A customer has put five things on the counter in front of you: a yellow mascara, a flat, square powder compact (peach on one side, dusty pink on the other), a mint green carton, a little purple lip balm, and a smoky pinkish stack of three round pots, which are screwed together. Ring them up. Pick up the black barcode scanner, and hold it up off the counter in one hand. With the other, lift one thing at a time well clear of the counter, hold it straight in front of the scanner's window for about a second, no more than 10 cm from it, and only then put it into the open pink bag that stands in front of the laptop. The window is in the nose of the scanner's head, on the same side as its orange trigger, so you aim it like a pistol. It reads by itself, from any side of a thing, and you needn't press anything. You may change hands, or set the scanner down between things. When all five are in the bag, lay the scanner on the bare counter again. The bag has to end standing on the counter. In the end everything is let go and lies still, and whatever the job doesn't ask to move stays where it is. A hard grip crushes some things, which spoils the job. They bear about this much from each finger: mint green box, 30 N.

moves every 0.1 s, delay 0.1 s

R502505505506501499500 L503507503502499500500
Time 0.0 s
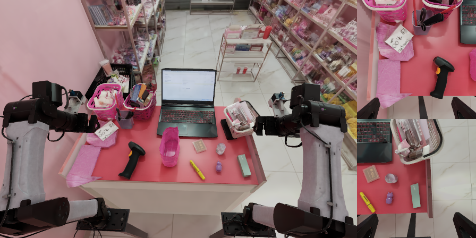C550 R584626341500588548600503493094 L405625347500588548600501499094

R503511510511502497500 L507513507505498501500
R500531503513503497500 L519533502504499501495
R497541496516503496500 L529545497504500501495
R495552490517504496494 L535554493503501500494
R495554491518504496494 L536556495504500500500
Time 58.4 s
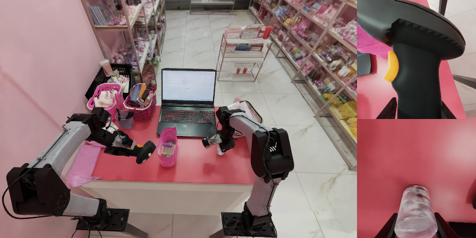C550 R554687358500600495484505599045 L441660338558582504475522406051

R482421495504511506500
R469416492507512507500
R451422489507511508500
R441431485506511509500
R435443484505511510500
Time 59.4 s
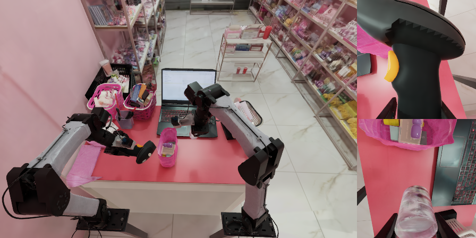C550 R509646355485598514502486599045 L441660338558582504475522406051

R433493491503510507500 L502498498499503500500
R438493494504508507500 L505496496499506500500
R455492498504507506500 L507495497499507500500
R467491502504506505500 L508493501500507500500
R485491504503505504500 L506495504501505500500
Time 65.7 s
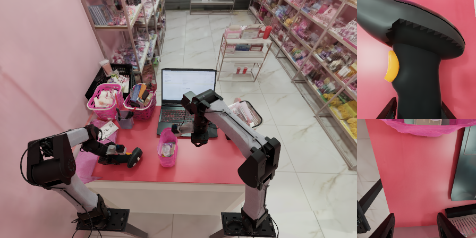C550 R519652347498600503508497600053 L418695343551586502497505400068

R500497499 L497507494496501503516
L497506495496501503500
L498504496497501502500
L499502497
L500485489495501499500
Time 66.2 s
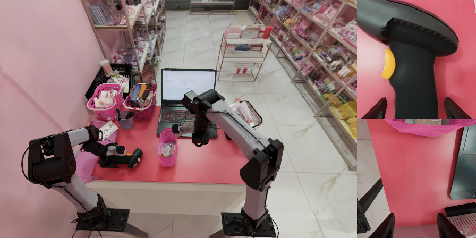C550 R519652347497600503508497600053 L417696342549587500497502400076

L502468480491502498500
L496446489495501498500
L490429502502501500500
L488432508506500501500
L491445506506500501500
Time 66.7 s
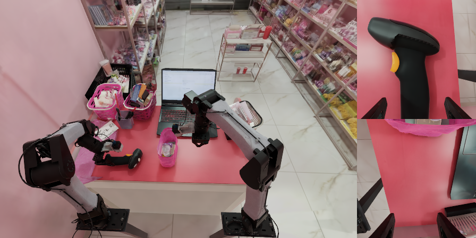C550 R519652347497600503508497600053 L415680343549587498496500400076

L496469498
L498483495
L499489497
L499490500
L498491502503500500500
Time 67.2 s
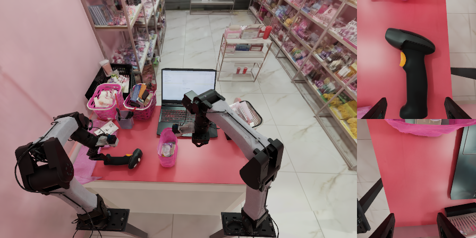C550 R519652347497600503508497600053 L414675342550587496496498400076

L498491503504500500500
L498492503504500500500
L500493502503501500500
L501495501
L501498501
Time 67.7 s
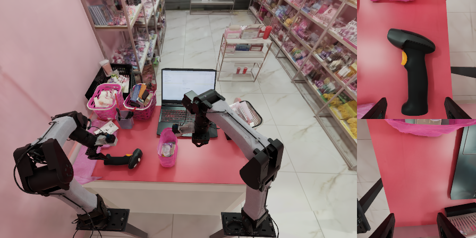C550 R519652347497600503508497600053 L413672342549587499496501400076

hold
hold
hold
hold
hold
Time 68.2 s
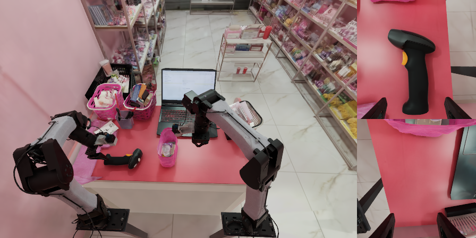C550 R519652347497600503508497600053 L413672342549587499496501400076

hold
hold
hold
hold
hold
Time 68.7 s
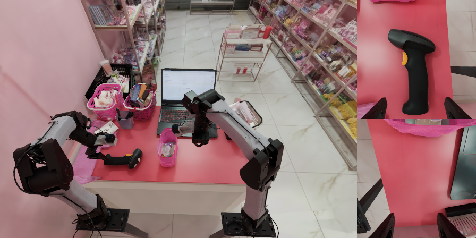C550 R519652347497600503508497600053 L413672342549587499496501400076

hold
hold
hold
hold
hold
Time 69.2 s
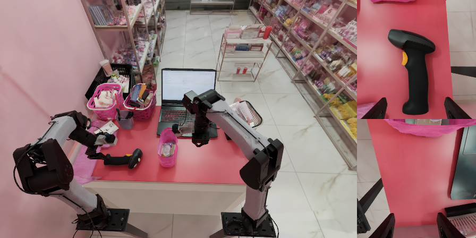C550 R519652347497600503508497600053 L413672342549587499496501400076

done
